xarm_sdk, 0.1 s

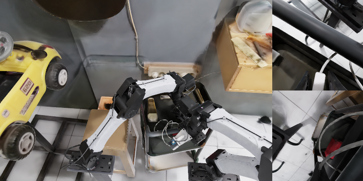R 117 -149 77, 1 14 -99, 77 63 10, 2. L 220 -173 53, -48 -46 -75, -73 68 5, 35. Camera -247 -16 887, 60 11 -79, 10 -99 -6
right.set_servo_cartesian([116.9, -148.8, 77.1, 174.3, -6.0, 129.6])
right.set_gripper_position(19)
left.set_servo_cartesian([219.6, -173.3, 52.9, 176.3, -41.3, -130.2])
left.set_gripper_position(317)

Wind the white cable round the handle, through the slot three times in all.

right.set_servo_cartesian([117.1, -149.1, 77.1, 174.3, -6.0, 129.6])
right.set_gripper_position(0)
left.set_servo_cartesian([221.5, -174.8, 66.0, 178.6, -41.6, -131.3])
left.set_gripper_position(316)
